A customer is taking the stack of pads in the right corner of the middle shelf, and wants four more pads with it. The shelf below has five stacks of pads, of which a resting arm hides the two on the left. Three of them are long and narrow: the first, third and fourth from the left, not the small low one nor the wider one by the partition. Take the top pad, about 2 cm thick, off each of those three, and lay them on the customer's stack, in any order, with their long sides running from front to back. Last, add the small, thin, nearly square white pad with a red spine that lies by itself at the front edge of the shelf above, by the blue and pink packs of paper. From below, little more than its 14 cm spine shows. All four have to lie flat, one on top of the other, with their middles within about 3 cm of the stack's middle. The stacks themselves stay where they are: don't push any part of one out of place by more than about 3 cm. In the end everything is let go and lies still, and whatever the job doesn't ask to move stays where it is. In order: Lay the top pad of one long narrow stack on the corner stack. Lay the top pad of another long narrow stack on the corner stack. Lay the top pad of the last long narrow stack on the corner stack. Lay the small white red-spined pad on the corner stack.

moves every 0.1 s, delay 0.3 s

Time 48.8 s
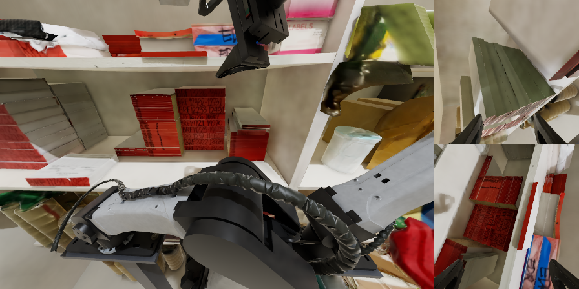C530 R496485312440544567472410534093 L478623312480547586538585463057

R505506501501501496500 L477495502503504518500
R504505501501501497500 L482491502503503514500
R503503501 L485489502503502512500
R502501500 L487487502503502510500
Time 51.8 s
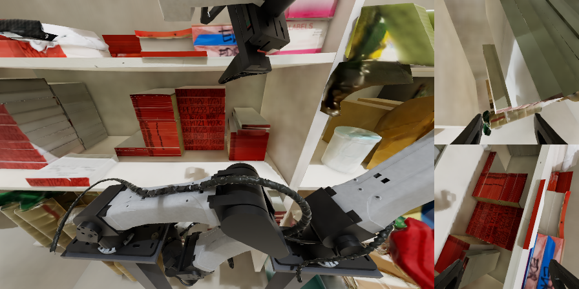C530 R497488312443546568470411535093 L447618320449532580514595471057

L506503502
L505502501
L505502500
L504501500
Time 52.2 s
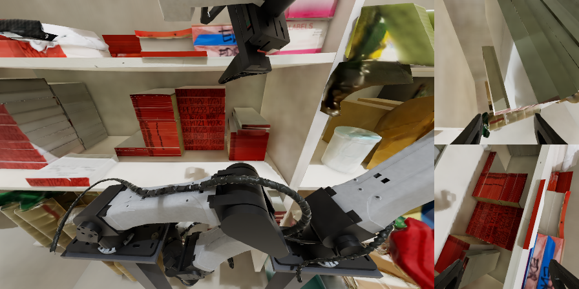C530 R497488312443546568470411535093 L448619320450532580515595471057

L503501500
L502501500
hold
hold
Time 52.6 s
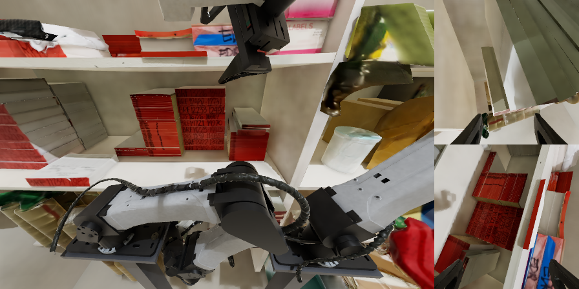C530 R497488312443546568470411535093 L448619320450533580515595471057

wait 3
L504501504500501499500
L507501508500502498500
L510500511
L512499513
L513498514
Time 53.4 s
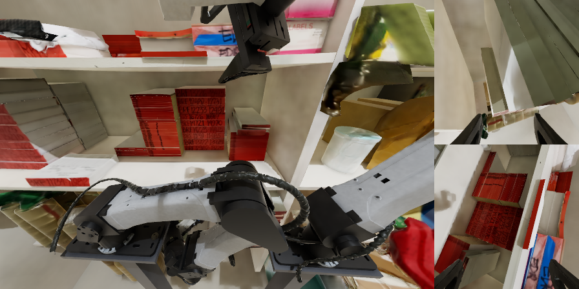C530 R497488312443546568470411535093 L449619320451533580516594471057

L515497515501504501500
L518498515502504501500
L520498515502504500500
L517498513502504500500
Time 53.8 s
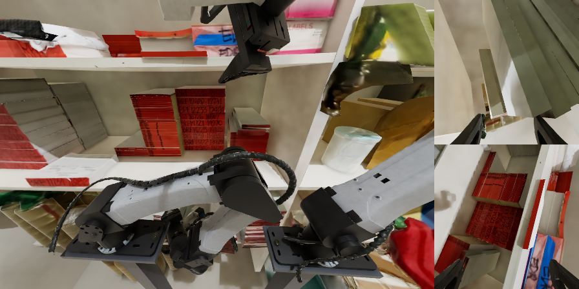C530 R497488312443546568470411535093 L451620323449535579518594470057

L513497510502503500500
L510497507502504500500
L508498505502504499500
L502492495501501503500
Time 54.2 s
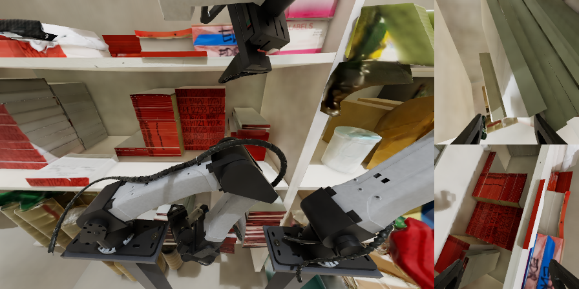C530 R497488312443546568470411535093 L455620326449536578518593469057

L496488485500498506500
L504491477501499504500
L509496472501499502500
L507499475502498501500
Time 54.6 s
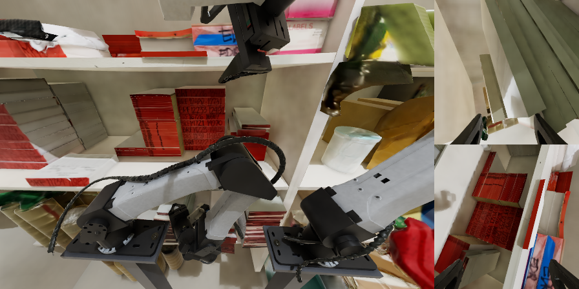C530 R497488312443546568470411535093 L456620326449535578517594469057

L501504483501501501500
L494506490500504502500
L492508495500507502500
L494509496499507501500
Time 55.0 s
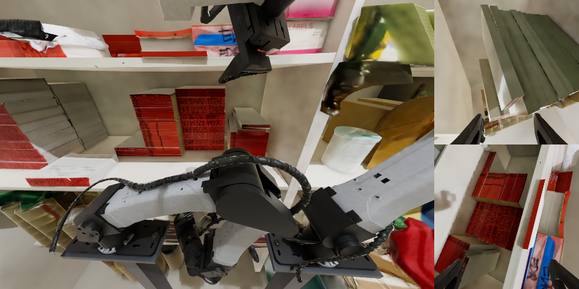C530 R497488312443546568470411535093 L464620320454536581519593469057

L496510496499509501500
L497510497499510502500
L497509497499512503500
L496508497499513504500
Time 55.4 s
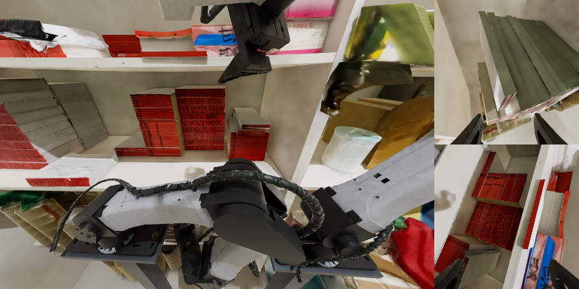C530 R497488312443546568470411535093 L465621318459537583519593468057

L496508497499513504500
L496507499500510504500
L495505500500508504500
L494504501501506503500
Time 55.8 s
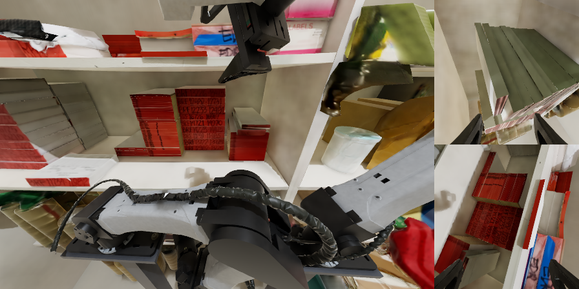C530 R497488312443546568470411535093 L466624316467539586516592465057

L494502501501505503500
L492501501501504504500
L492500502501503504500
L491500502501502504500
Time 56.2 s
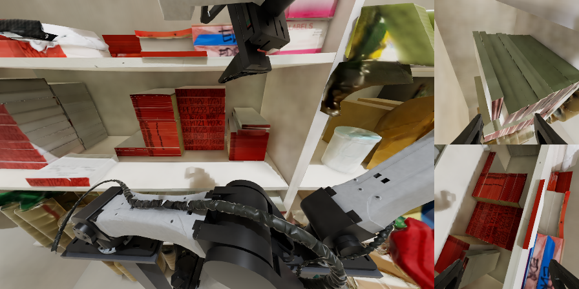C530 R497488312443546568470411535093 L467625315474540588513592462057

L491500502501502504500
L492499501501502503500
L496499501
hold
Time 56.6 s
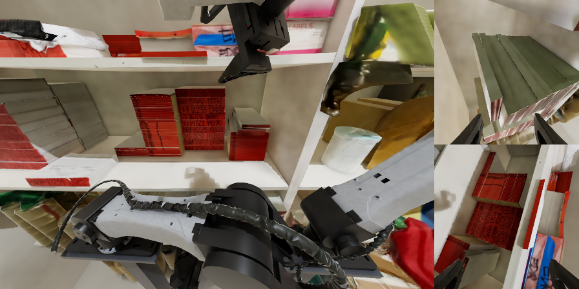C530 R497488312443546568470411535093 L467626315476540589512592462057

hold
hold
hold
hold
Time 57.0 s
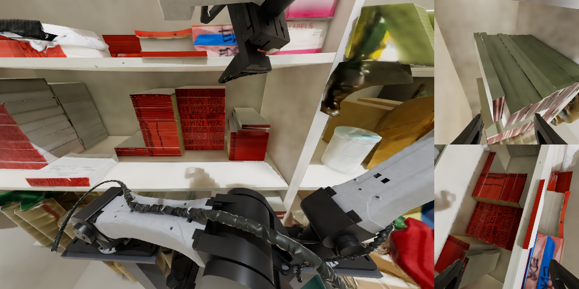C530 R497488312443546568470411535093 L465626316476538589509592463057

R499497508499497504500 L499502507501499499500
R499493515499493508500 L499505514502498498500
R501497525500494506500 L496505519502497498500
R502501526502493503500 L495504521502496499500
R498506525502492500500 L496502521502497499500
R497509526502492498500 L499501521502498498500
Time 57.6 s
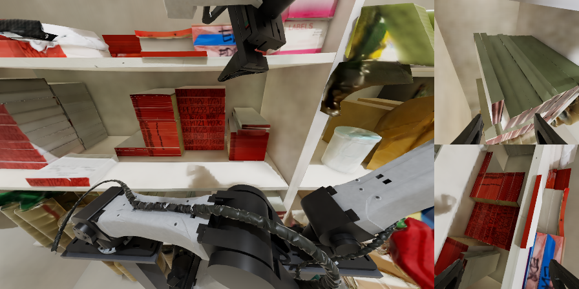C530 R498487316442544568474410536093 L465627318475537589510593464057

R495515531501493496500 L499500520503498498500
R495517534501495496500 L500499519503498499500
R494519523501496497500 L502498515502498499490
R494519511502496498500 L500497511501498500490
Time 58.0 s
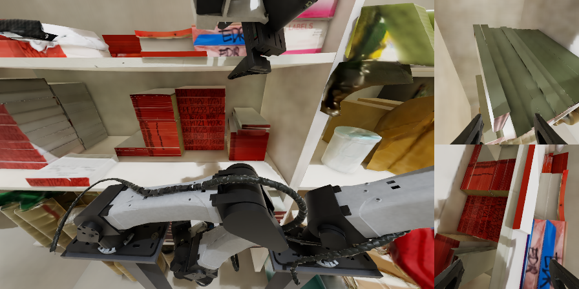C530 R503486327443541571478409535093 L462627325469536588512593466057

R491519504501498497500 L502497506500499500460
R489520506500501496500 L505498504501500499460
R482514498500502497500 L507498503501501498469
R476511492500503498500 L506497503501500498475
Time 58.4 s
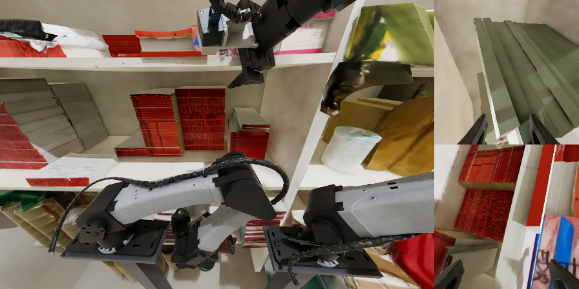C530 R503492335445543571475410536093 L459627329465534587512594468040

R476511488499503498500 L495493493499497505475
R481509489499504498500 L484488484498494512475
R486506491499505498500 L487484472499490513490
R486508488498504497500 L488480464501486514490
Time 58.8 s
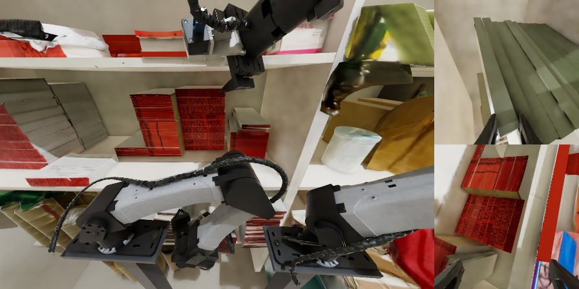C530 R496495332443544569472410534093 L459627329465534587512594468026

R485509487498503497500 L495483460503481511490
R486509486498502497500 L498484459504476508490
R492511490498502495500 L500491466503476504490
R496513493498501494500 L502497472502479500490
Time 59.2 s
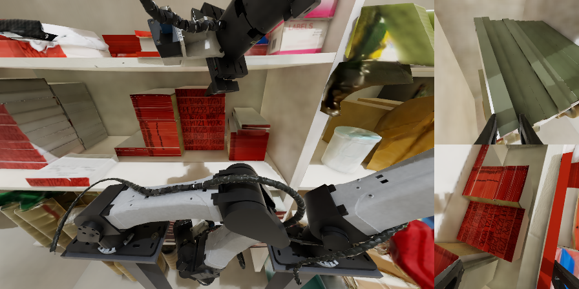C530 R488495328444544570473410535093 L463627322462534586510594468026

R503502493499501495500 L496498481501484501531
R506491490499499497500 L490497486501487501531
R500483490503494503489 L488497490500490501527
R495479494508491509489 L489495493501493503500
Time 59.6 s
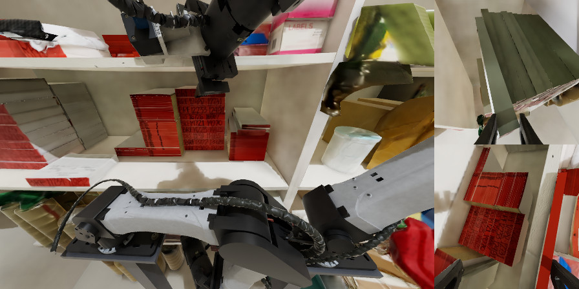C530 R484495325444544570473410535093 L469627314451533581515595471028

R493485496510488510482 L490496495503503503500
R491487496511486510488 L490497496506511503500
R489487496512485511482 L487497496508516504500
R488487496512485511488 L486496498509517504500
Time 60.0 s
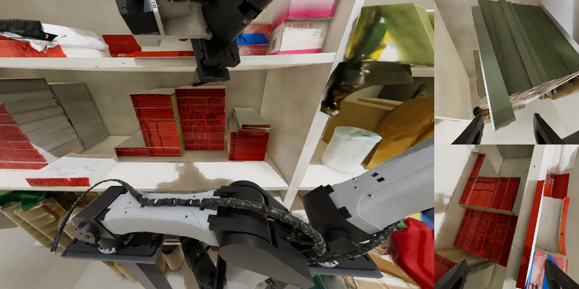C530 R484490322439539569475408531080 L468628312446534577519594472056

R489489495512485511482 L488497500509516503500
R490489496511485511488 L489497501510515503500
R492490496511485511482 L490498503511514502500
R492491497510486511488 L490497504512513502500
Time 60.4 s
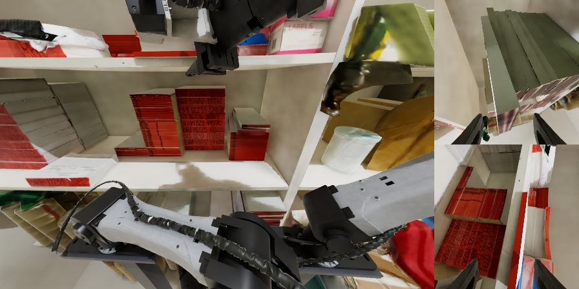C530 R482488321427526564482403519058 L463626311458525587508597476056

R492494496510486511486 L491497505513511502500
R492497496509486511492 L492496505513510502500
R494500496508487509500 L494495505512508502500
R495500496506489508500 L495494504510506502500
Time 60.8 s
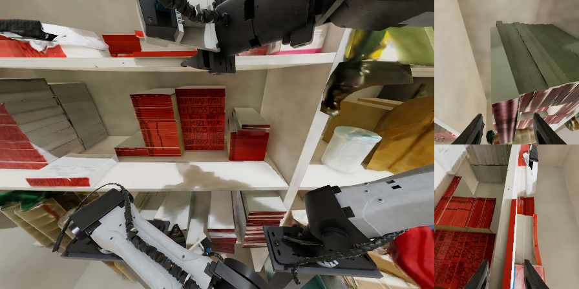C530 R481486322419513557490401509037 L460627312473514595502599486056

R496497495505492505500 L499493502507503501500
R498496495504494504500 L500493500505501500500
R499498496503496502500 L501494499503500500500
R500501498502498501500 L501495499
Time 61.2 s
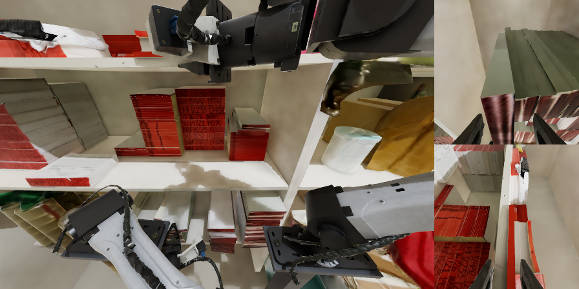C530 R479487322414505550496400503031 L457628314481505598499600495056

R500504499 L500495499
R501505500 L500495499
R501505500 L500496499
R501502501 L500498499
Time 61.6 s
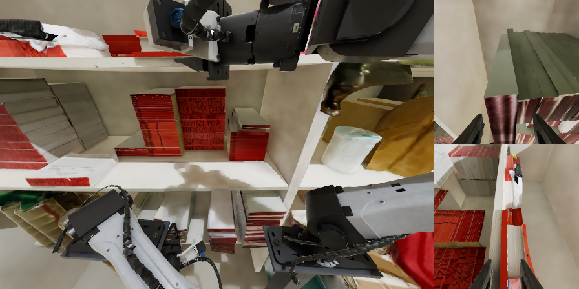C530 R479485321412501547500400501031 L458627314482503598500600497056

hold
hold
hold
hold
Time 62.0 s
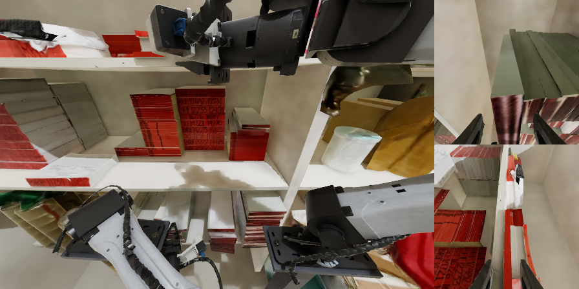C530 R479486321411501546499400500031 L458626314482501598500600499056

hold
R502502501499496499500 L499500504500500500494
R505504502499493498500 L498501507500499500494
R509503507499494498495 L496500510500498500490
R510502508499494499495 L494500512500497500494
R501505508498496498500 L496500510500498500487
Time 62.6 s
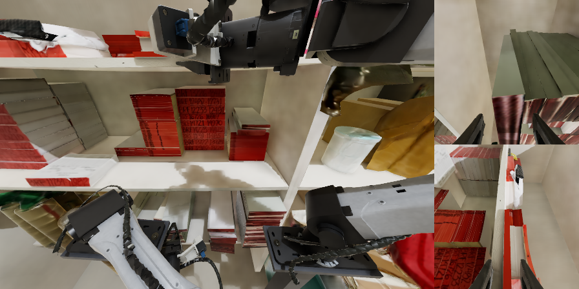C530 R479486321411500546499400500031 L458626314482501598499600499054

R493507508498499497500 L497500507500500500490
R490507504498499497500 L498501504499501499495
R493503502 L498501503
R496500502499500499474 L498501503
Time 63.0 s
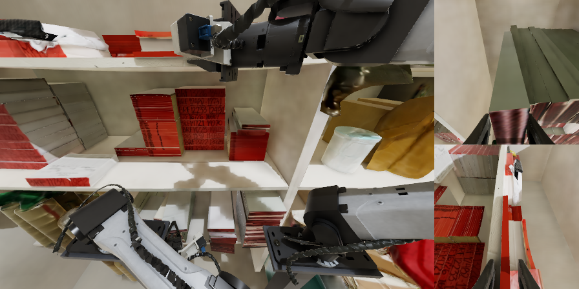C530 R483486327410500544500400500027 L457626316479500598498600499039

R497499502500501500474 L498502502
R498501502499502499489 L499503501
R498504502498502498492 L499503501
R499502502499502499492 L500502500
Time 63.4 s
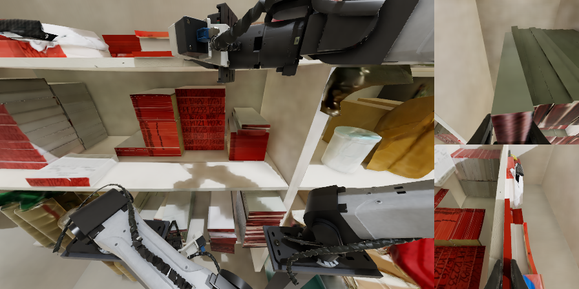C530 R482486326409500542499400500011 L457625317480500598498600500036

R500502502499501499492
R503501495
R506500488499502499492
R505499484499501499492
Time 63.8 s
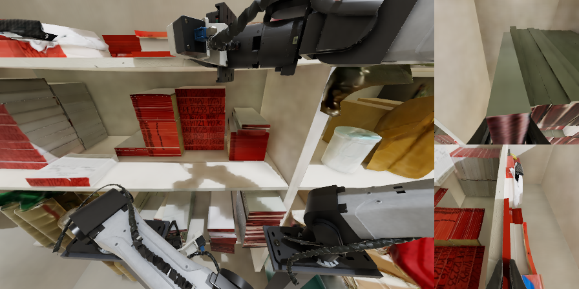C530 R481486326410500543500400500009 L457626317480501598500600499036

R504501482499499499492
R503500488500498500518
R501500492500498500518
R501500495500498500514
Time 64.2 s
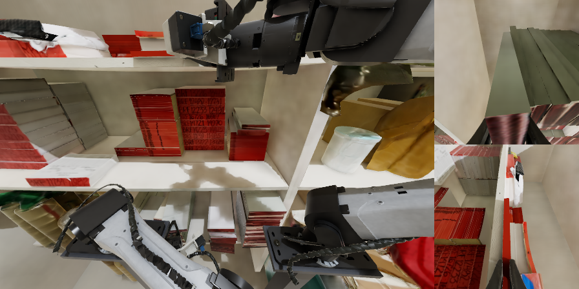C530 R481486325411501545499400500009 L456626317480501598500600499036

R501499495
R501498496
R501496496
R501496496
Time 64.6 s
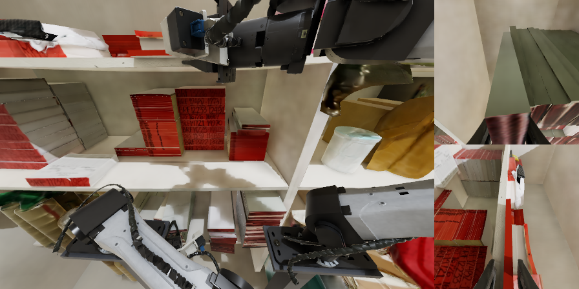C530 R482487322410502544498400501025 L456626317480501598499600498036

R501497496
R500498497
R499499498
hold
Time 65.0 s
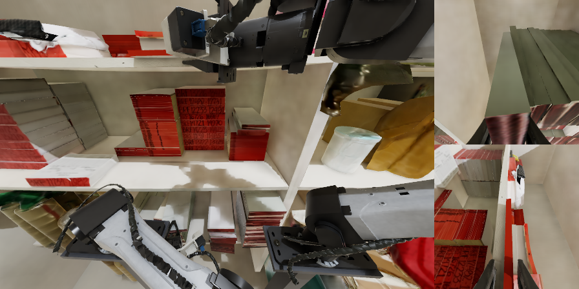C530 R482486322410502544498400501025 L456626317480501598499600498036

hold
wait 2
R500498502501491501500 L500500500501500500464
R501497504501483501500 L500500500501500500464
R501497508501487501500 L500485501504500508481
